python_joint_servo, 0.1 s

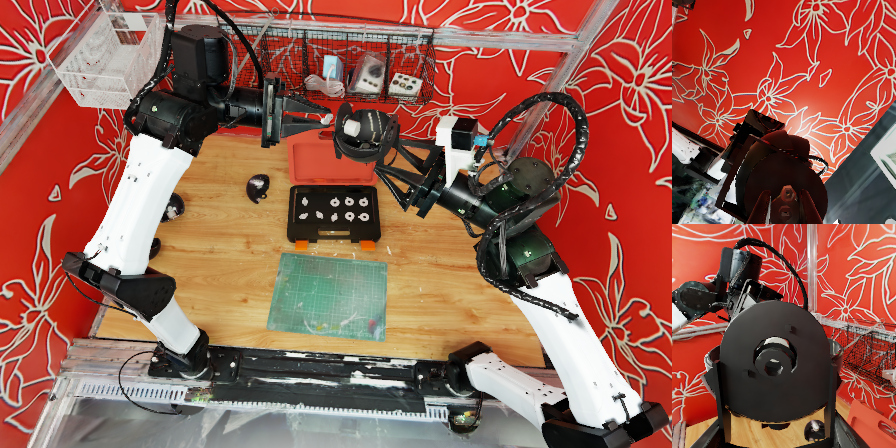R joints 26 56 69 -4 -38 8, 229 -81 493, 44 89 12, 90 -44 -5, 59. L joints -22 94 123 -46 64 -101, 284 29 515, 4 -99 -14, 46 -10 88, 16. Camera -153 -9 897, 54 1 -84, 6 -100 2
right.servo_j([0.461, 0.982, 1.205, -0.070, -0.655, 0.147])
right.gripper.move(0.059)
left.servo_j([-0.384, 1.649, 2.145, -0.809, 1.124, -1.770])
left.gripper.move(0.016)

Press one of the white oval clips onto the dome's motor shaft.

right.servo_j([0.465, 0.972, 1.213, -0.061, -0.649, 0.154])
right.gripper.move(0.047)
left.servo_j([-0.390, 1.637, 2.171, -0.789, 1.110, -1.777])
left.gripper.move(0.011)
